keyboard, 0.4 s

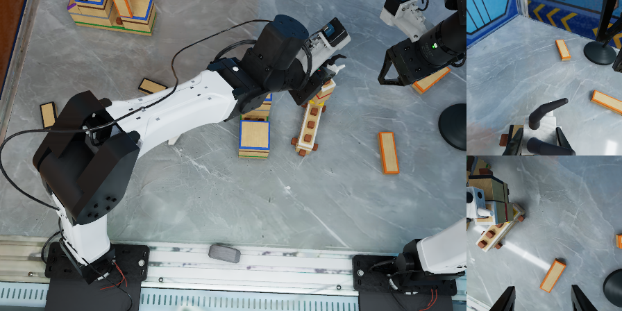R 300 597 361, -19 97 14, 88 11 46, 49. L 181 628 387, 76 51 40, 47 0 -88, 30. Camera 792, 1 95 32, 100 -1 0

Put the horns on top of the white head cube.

L> x30
